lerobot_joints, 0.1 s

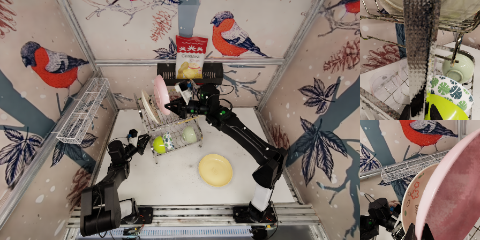R joints 39 107 112 -12 -39 8, 359 114 431, 21 97 -9, 95 -23 -23, 6. L joints 12 73 23 41 51 5, 346 245 202, 77 -63 -11, -63 -78 2, 21. Camera -111 62 898, 64 0 -77, -1 -100 -1
{"right_j1.pos": 39.3, "right_j2.pos": 107.4, "right_j3.pos": 112.2, "right_j4.pos": -12.2, "right_j5.pos": -38.6, "right_j6.pos": 7.7, "right_grip.pos": 7, "left_j1.pos": 11.8, "left_j2.pos": 72.8, "left_j3.pos": 23.4, "left_j4.pos": 41.2, "left_j5.pos": 51.0, "left_j6.pos": 5.4, "left_grip.pos": 23}

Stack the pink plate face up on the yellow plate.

{"right_j1.pos": 41.7, "right_j2.pos": 100.9, "right_j3.pos": 109.9, "right_j4.pos": -15.9, "right_j5.pos": -33.3, "right_j6.pos": -5.0, "right_grip.pos": 0, "left_j1.pos": 11.9, "left_j2.pos": 73.4, "left_j3.pos": 22.9, "left_j4.pos": 43.8, "left_j5.pos": 51.4, "left_j6.pos": 5.3, "left_grip.pos": 0}
